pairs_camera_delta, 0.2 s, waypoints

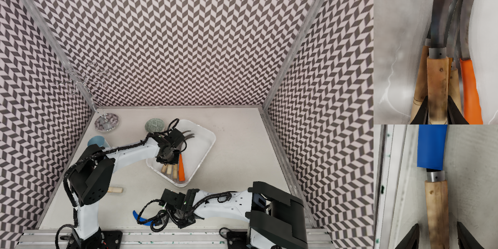R -27 383 691, -19 57 80, -33 -80 50, 45. L -81 181 825, 6 42 91, 99 7 -10, 23. Camera 798, -1 -63 -78

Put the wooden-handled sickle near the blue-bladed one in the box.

R: grip=-45 | L: grip=+13
